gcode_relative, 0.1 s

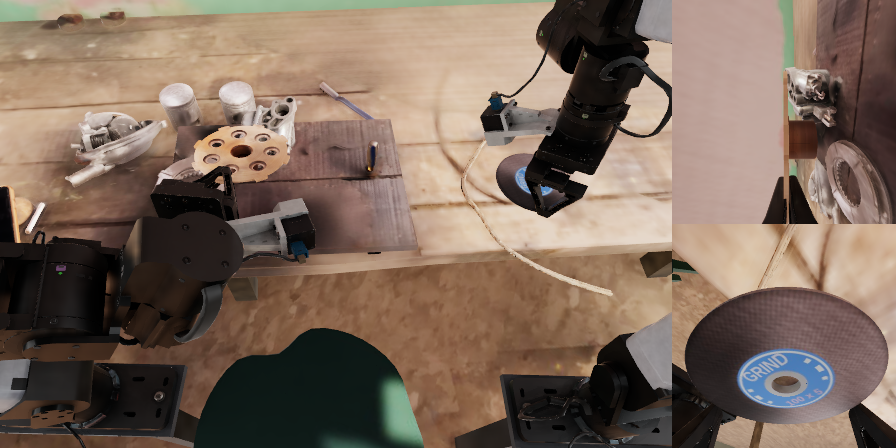R 261 -281 117, -14 -11 -98, 82 -58 -5, 92. L 205 142 191, 98 -7 -20, -20 2 -98, 4. Camera -85 6 559, 53 1 -85, 3 -100 0

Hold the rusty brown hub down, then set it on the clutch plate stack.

T1 G91 G1 X0.6 Y-6.7 Z-13.3 A-0.1 B0.1 C-0.4 S81.4
T2 G91 G1 X3.1 Y12.0 Z0.1 A-0.2 B0.0 C2.9 S0.0
